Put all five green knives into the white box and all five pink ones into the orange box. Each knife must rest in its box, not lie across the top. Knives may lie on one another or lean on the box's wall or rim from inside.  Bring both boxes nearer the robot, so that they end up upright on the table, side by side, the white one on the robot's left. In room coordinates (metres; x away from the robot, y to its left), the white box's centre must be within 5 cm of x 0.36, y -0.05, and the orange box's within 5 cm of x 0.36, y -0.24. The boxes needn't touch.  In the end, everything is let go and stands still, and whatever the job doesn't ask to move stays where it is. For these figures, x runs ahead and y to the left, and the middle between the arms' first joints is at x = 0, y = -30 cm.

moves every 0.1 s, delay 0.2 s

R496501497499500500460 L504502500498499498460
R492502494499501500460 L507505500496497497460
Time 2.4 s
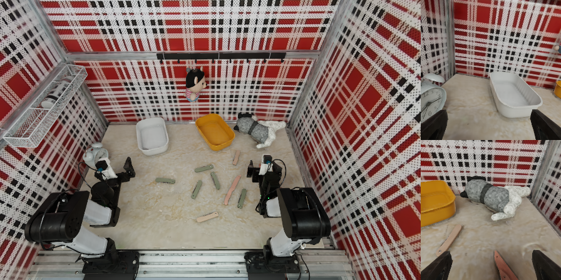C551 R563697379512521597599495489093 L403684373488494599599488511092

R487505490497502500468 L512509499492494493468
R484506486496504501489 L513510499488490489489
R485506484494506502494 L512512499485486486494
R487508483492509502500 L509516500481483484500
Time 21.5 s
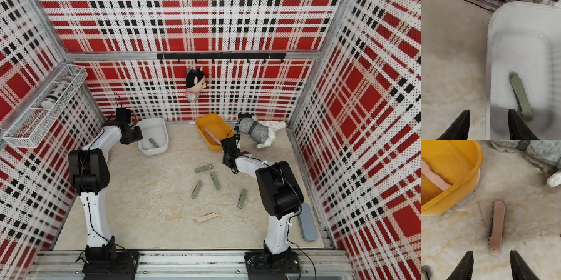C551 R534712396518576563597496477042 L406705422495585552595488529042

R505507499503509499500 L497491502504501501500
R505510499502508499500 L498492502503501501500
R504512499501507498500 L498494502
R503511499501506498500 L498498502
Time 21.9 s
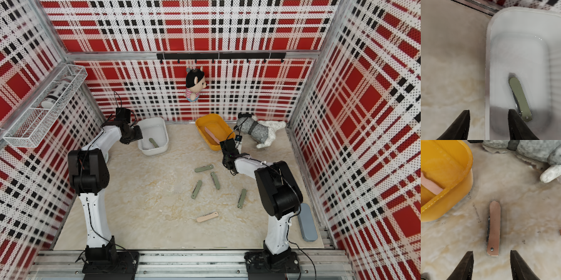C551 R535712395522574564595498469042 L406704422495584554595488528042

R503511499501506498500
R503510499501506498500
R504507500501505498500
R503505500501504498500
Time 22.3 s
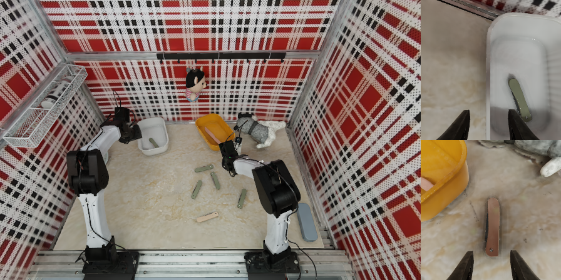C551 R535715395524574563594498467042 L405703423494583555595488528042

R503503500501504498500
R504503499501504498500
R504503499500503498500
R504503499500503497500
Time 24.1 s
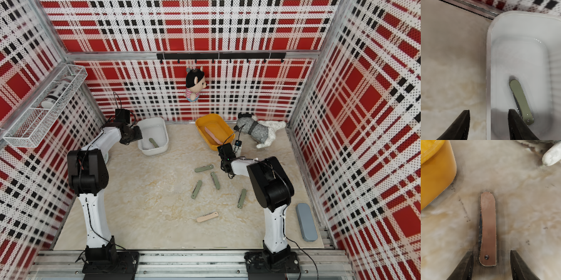C551 R537723396529574560593494462042 L405705423494582556595488527042

R499500517503497502500 L504527507
R499501516502497502500 L503521508
R499501514502497502500 L503515509
R500501514502497503500 L503513509
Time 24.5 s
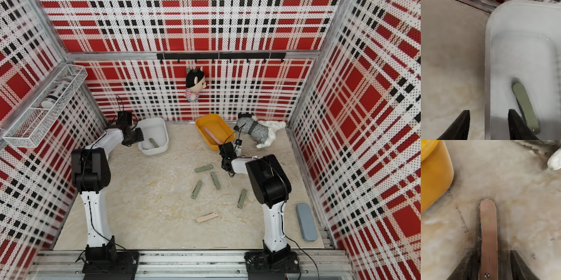C551 R538725399529574561593494463042 L405711425495583555595488527042

R500501514502497503500 L503515509
R500500514502497502500 L503517507
R499500511501497502500 L503516505
R499500508501497502500 L503514503
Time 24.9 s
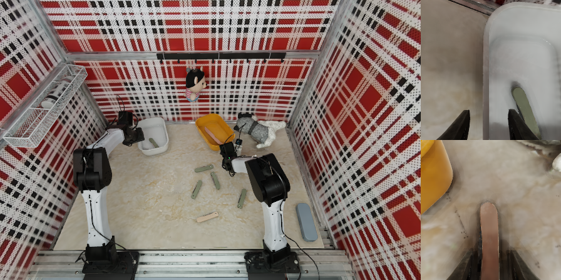C551 R538726401529573562593495463042 L405712427495583556596487527042

R499500507500497502500 L503511503
R499500506500497502500 L503510503
R499500506 L503511503
R499500505 L503511501
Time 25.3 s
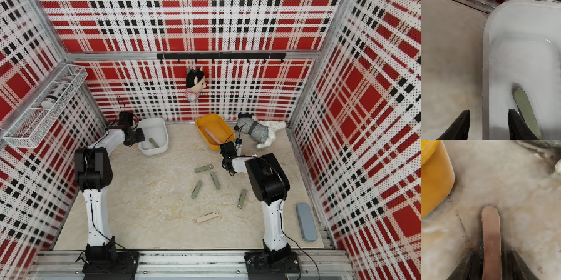C551 R538726402528573562593495464042 L405713428495583556596487527042

R499500504 L502508500
R499500502 L502503500
hold
hold
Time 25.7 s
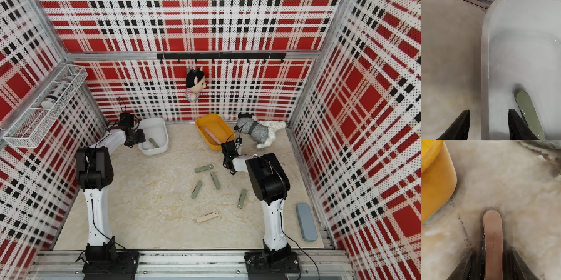C551 R538726404526574563594497465042 L406716428496583555596488526042

hold
hold
R500500500500501500467 L500500499500500500460
R500500500500501500467 L500500499500500500460
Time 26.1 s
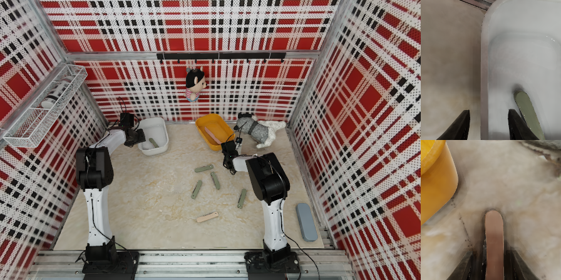C551 R538726404525574563594497466042 L406716428496583555596488526042

R500500500500501500482 L500500499500500500479
R501500499500501499489
R501500499500501499489
R501500499500501499489
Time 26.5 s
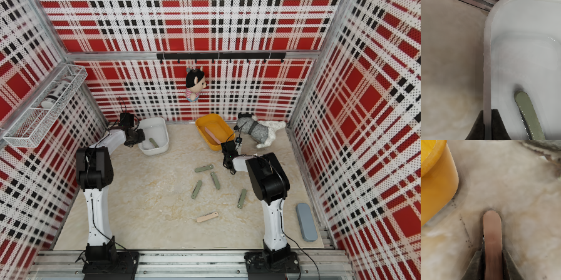C551 R538726404525574563594497466022 L406716428496583556596488526005

R501491499 L500493499
R501483499 L500486499
R501472499 L500476499499501500496
R501461500 L500465498
R501451500 L500458496
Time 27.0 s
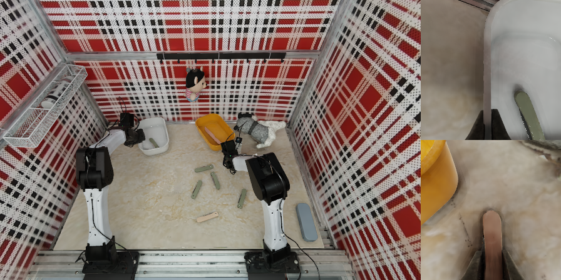C551 R538726404525574562594496466022 L406716428496583556596487526005

R501443502504501501490 L500454495502502500496
R500442502504501501490 L500456486503502500496
R500446501503501501490 L501452480504503500496
R499450500503498500490 L501454475506503500496
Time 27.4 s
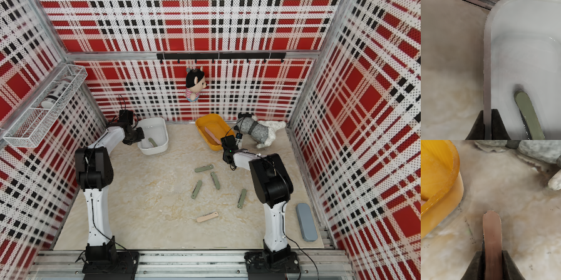C551 R538717404526575561594495466022 L406712426496586551596489525005

R499451500503495500490 L501460473507504499496
R495452504505487500490 L500471473507504499496
R490451509507480500490 L499478475507504499496
R485456517508475500490 L497479478507504499496
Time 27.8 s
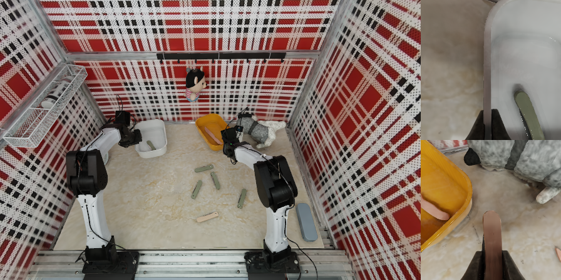C551 R537706405525574562595496468022 L407707416498587550597490523005

R479460524510472500490 L496478480508505499496
R473467530511470500490 L497475480509505499496
R470475532512469501490 L498475480510506500496
R470486533511469500490 L499476480510506500496
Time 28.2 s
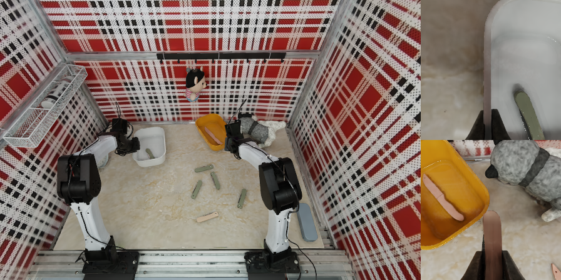C551 R534699409512572568599495488022 L406709405500588548598490519005

R470497532510468500490 L499478480509506499496
R470502530510468500490 L498480480509506499496
R469500530511467500490 L498481479508506499496
R468496530512467501490 L499482478508506499496
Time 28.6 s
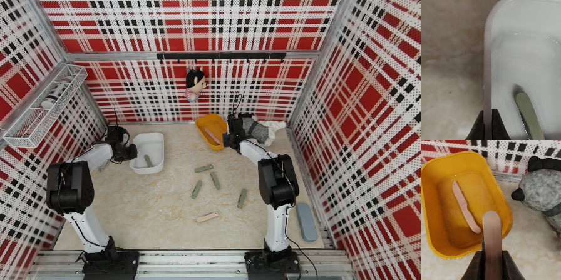C551 R527698418493568573599495514022 L406709395503587549599489513005

R468494530513467501490 L500482478508506499496
R468494529513467502490 L500483478508506499496
R469497527512468501490 L500484478508505499496
R470499525511473502490 L500485478508505499496
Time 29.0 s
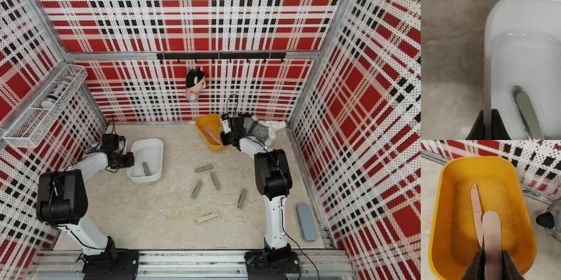C551 R520703427473565571591493541022 L405710385506587549599489508005

R470502522509478502490 L500486478507505499496
R472505520506484502490 L500487478507504499496
R473507519504489502490 L500488478507504499496
R475512517503492501490 L501490477506504499496
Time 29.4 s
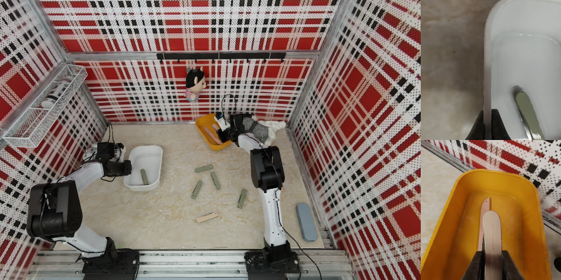C551 R513706436457559568580490559022 L405711375508586550599488504005

R478514513501494501490 L501491479506503499496
R479511507501495501490 L501491487506503499496
R481510503500495501490 L500493492506502499496
R485508502501496502490 L500494496506502499496
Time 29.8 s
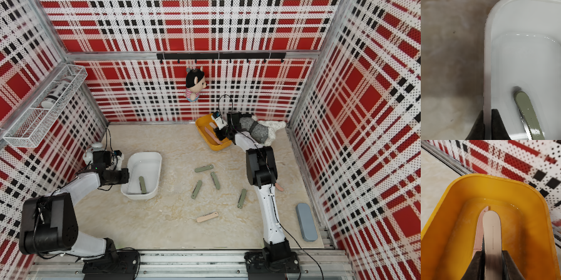C551 R509712443455558568578489561022 L405712366509586550599488502005

R487505504502497502490 L500495497506502499496
R489505503502497502490 L500494498506501499496
R488503504503497502490 L500493499506501499496
R488500504503497502490 L500495500505501499496
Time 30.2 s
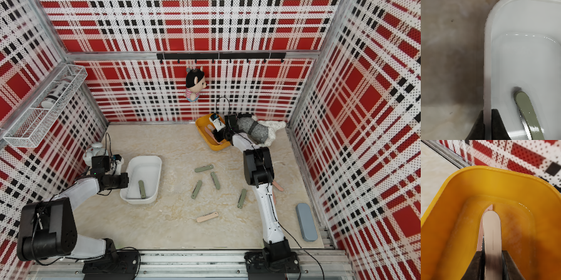C551 R507717444454559566577490562022 L405714362510586551599488500005

R488498503504497502490 L500496501504501499496
R489498503504497502490 L500498501504501499496
R489498502504497502490 L500499500503501499496
R490498502504497502490
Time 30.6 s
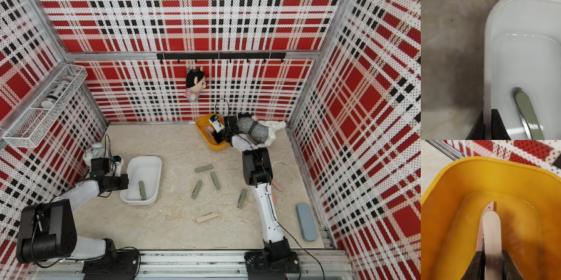C551 R506720444454560566577490563022 L405715362510584553599488500005

R490497501503497502490 L500497500
R490495501503497502490 L500497500
R490494501503497502490 L500497500
R490494501503497502490 L500497500
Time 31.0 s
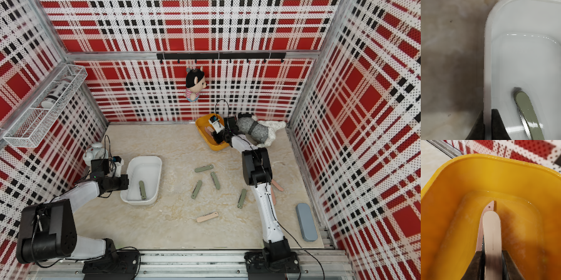C551 R506721444454560566577490563022 L405715362511584554599488499005

R490493501503497502490 L500497500
R491493501503497502490 L500497500
R493494500503497502490 L500497500
R496496500502498501490 L501497500
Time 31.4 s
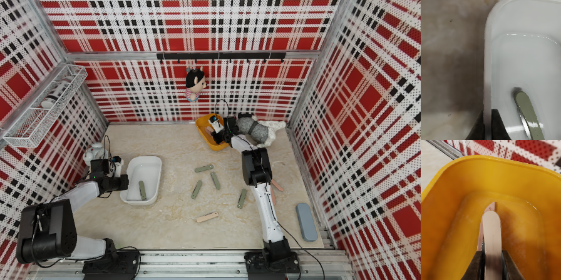C551 R505721445454559566577489563022 L405715362511583554599487499005

R499498500 L501497501
L501498501
hold
hold
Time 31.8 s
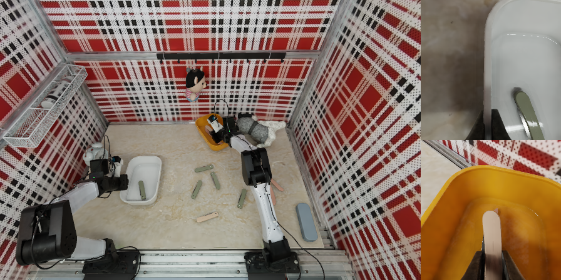C551 R504719445452557567576489564022 L405715362511583555599487499005

R501501499500500500522 L500499501500500500538
R501501499500500500522 L500499501500500500538
R501501499499500500516 L500499501500500500527
R501502499
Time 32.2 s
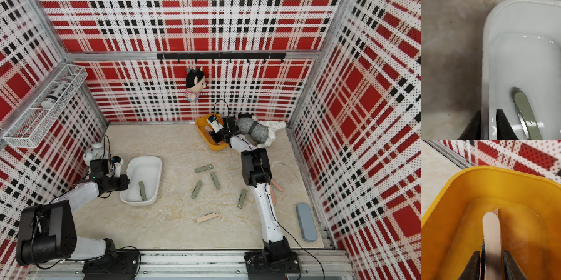C551 R503719445451556567576489564034 L405714362512583554599487498028

R501502499
R501502499
R501502499
R501491499 L499492501
R501480499 L499485500500501501500
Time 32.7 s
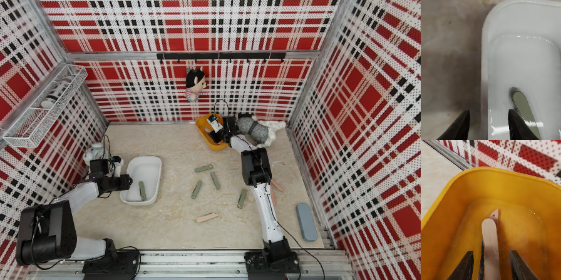C551 R503719445451556567576489565042 L405714362512583555599487498042

R501466496 L499476501500503501500
R501454494 L500471500500505502500
R501444487 L504471498498509502500
R501436482504500501500 L508474496497511502500
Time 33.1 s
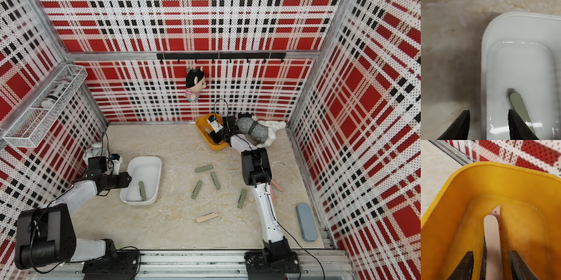C551 R504719444452559564575491565042 L405709363512582556599487497042

R501440474504499501500 L516481496495513502500
R499450468504497500500 L524487497495514503500
R498465463502493500500 L531495499495515503500
R497472461502490499500 L533502500496515503500
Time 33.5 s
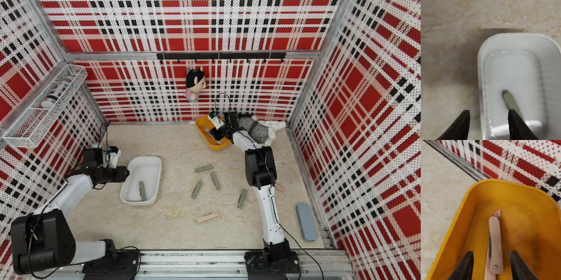C551 R505707438452559564575491565042 L406699364515582555599490489042

R497476461503487499500 L531508502495514503500
R498477459503486499500 L529512504495513504500
R498478458503485499500 L529512506496513504500
R499479458503484499500 L528510507497513505500
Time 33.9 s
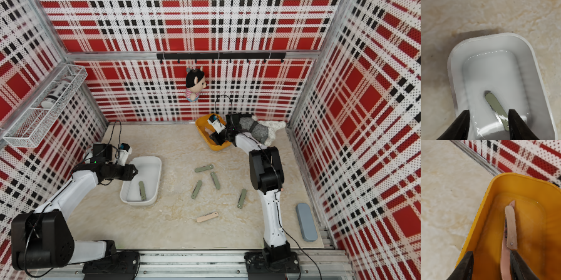C551 R505704425447562558569492572042 L417697365522583551596491474042

R500481457502484499500 L527509508498513505500
R500484455501483499500 L527509509498513505500
R500486453501483499500 L527510508498513506500
R501487453500483499500 L528511508498513506500
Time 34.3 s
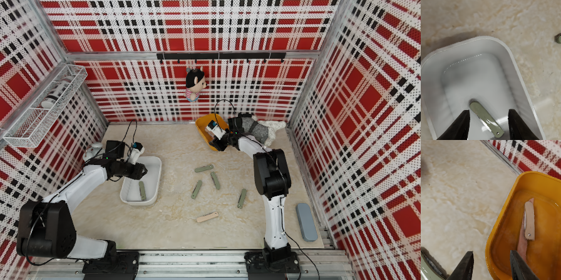C551 R504702414441563551559491580042 L426699366526585546592492463042

R502488453500484499500 L528511508498513506500
R503488453500484498500 L527511508498513505500
R504490452499484498500 L527511507497513506500
R504490452499484498500 L527511506497513506500
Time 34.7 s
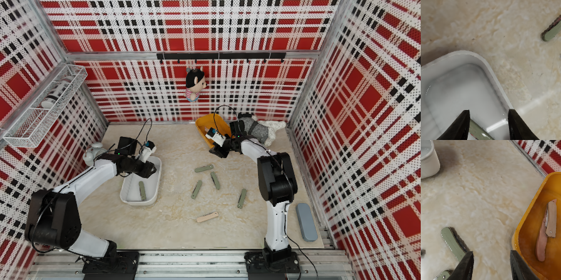C551 R503701399434565538544491590042 L437700369530586542586495449042

R504491450498484499500 L528512506497513506500
R504493449498484499500 L528513505497513506500
R504493448498484499500 L527514505497513506500
R503493448498483499500 L527514505497513506500
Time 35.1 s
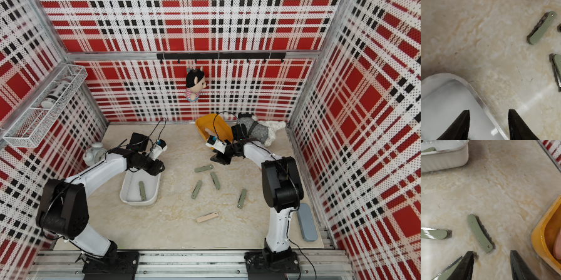C551 R503700388431567529531491595042 L445700372533587538580496440042

R503493448497483498500 L527514505497513506500
R503494447497483498500 L527514505497514506500
R503495446496484498500 L528515504497514506500
R502496443496483499500 L528515503497514506500
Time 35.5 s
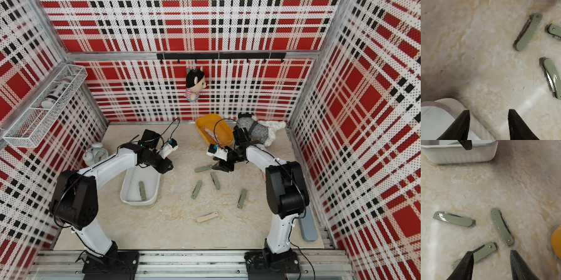C551 R505699374429569517515492598042 L456702375535588532570498429042

R501495443496483499500 L528516502496514506500
R501495443496483499500 L528516502496514506500
R502495443495483498500 L527517502496514506500
R502496443495483498500 L527517501496514506500
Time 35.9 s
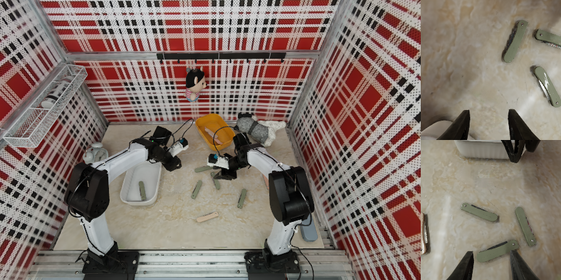C551 R505700361430571505500493600042 L465702378537589528560500420042

R503498442494484498500 L528518500495515507500
R504500442494485499500 L528518500495515507500
R505504443494488499500 L528519500495515507500
R504507446495490499500 L526521498495515507500
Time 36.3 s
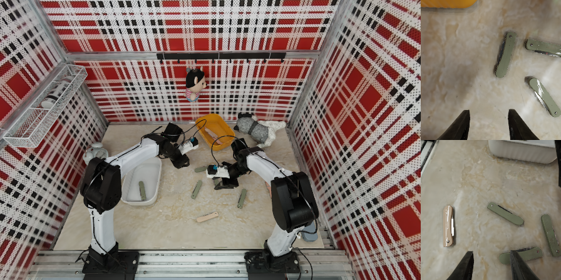C551 R505700347432573493484495599042 L475703381537590523549502413042

R504514451496493500500 L525524497494515507500
R503517458497496500500 L523525496494514506500
R502513472 L516524494494511506500
R500513482 L511527491494509505500
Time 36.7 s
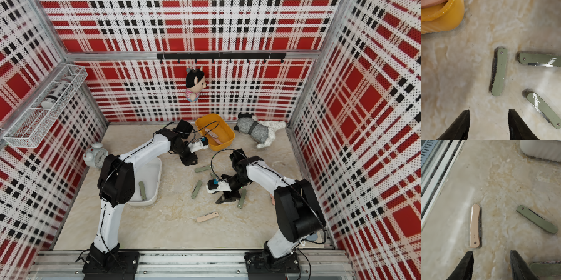C551 R506704332434573484475499597042 L484705384537591519538504407042

R499512490 L507527491494507504500
R500514489 L507527492495507504500
R500512490 L508526493495506503500
R501509491 L507523493496505503500
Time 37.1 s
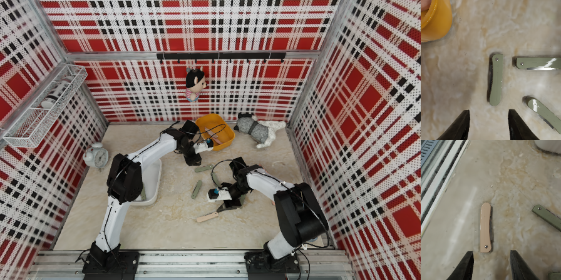C551 R506710327434573483473498596042 L488708384536592515531503405042

R501508492 L506522493496505503500
R501509492497501500500 L504521493496504502500
R501510491496501500500 L503522494496504502500
R502512490495501499500 L503523493496504502500
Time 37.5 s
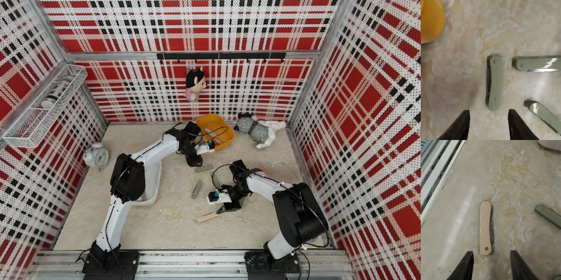C551 R506712327434573485473495596042 L489710384535593513528503404042

R502512490495501499500 L503524493496504502500
R501509490495501499500 L503524493496503502500
R501506490495501499500 L503522493495503502500
R501503491495501499500 L502522492495503502500
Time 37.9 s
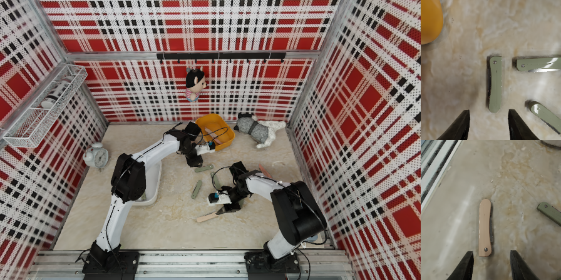C551 R506715327433573485473495596042 L489711385535593513527503404042

R502503490495501499500 L502522492495503502500
R502503489495500499500 L502519492496502502500
R502503489495500499500 L502516493496502502500
R502502490495500499500 L501511494497502501500
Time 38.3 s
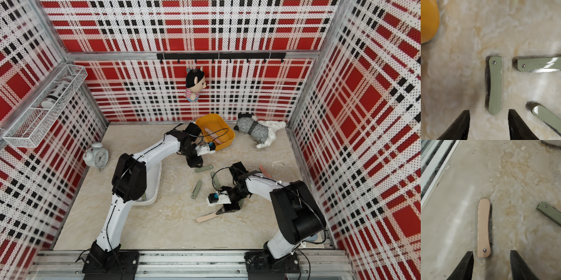C551 R506715327433573485473495596042 L489713384535593512526502404042

R502501492496501499500 L500506496
R502500494496500500500 L499501498
R501500496
R500499498
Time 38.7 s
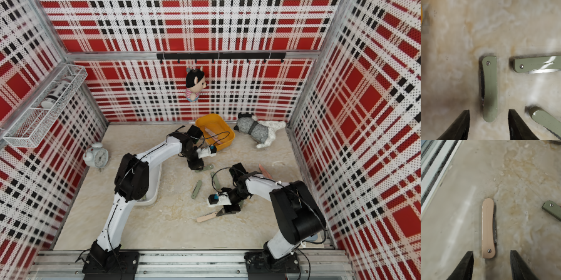C551 R506716326434573484473497596042 L490716383534594509524500403042

hold
R500498501
R500499502
R500499502
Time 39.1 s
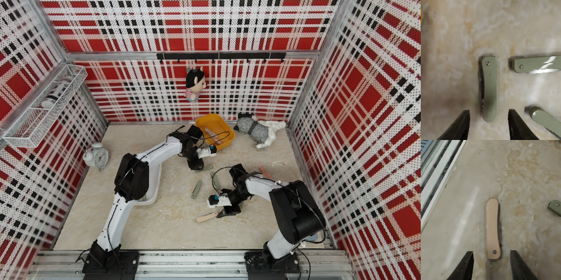C551 R507716324434573481473500596042 L490716383534594509524500403042

R499499502
R499499502
R499499502
R500499503
R500499502
R493506500 L503506501
R487513498 L505512502501499500500
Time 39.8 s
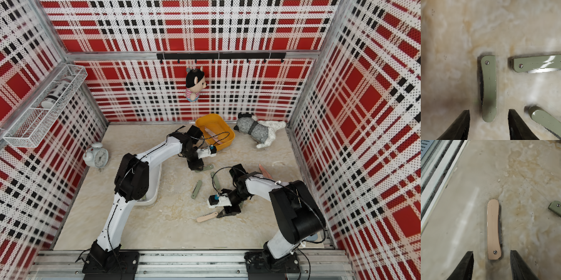C551 R507716324434572481473500596042 L490717383534594508524500403042

R488512499 L505512502
R488515497 L507516502
R489514498501503499500 L508517503
R489515497501503499500 L509519503500498500500
